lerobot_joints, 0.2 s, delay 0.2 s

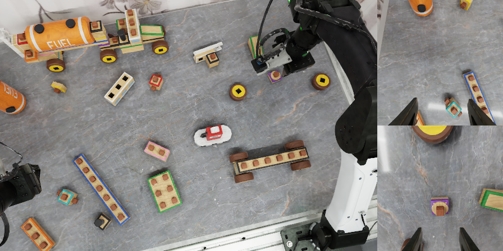R joints -4 133 119 -74 -3 -103, 459 -332 72, 2 4 -100, 99 16 3, 47. L joints 11 70 54 -44 4 5, 296 359 155, 50 5 -87, 10 -99 0, 65. Camera 162 7 759, 26 -6 -96, -22 -98 0
{"right_j1.pos": -4.5, "right_j2.pos": 133.4, "right_j3.pos": 118.6, "right_j4.pos": -73.9, "right_j5.pos": -2.5, "right_j6.pos": -103.2, "right_grip.pos": 50, "left_j1.pos": 11.4, "left_j2.pos": 70.2, "left_j3.pos": 53.6, "left_j4.pos": -43.9, "left_j5.pos": 3.5, "left_j6.pos": 5.4, "left_grip.pos": 70}

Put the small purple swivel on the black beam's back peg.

{"right_j1.pos": -3.7, "right_j2.pos": 135.0, "right_j3.pos": 116.7, "right_j4.pos": -70.9, "right_j5.pos": 0.1, "right_j6.pos": -103.2, "right_grip.pos": 51, "left_j1.pos": 11.4, "left_j2.pos": 70.2, "left_j3.pos": 53.6, "left_j4.pos": -43.9, "left_j5.pos": 3.5, "left_j6.pos": 5.4, "left_grip.pos": 70}
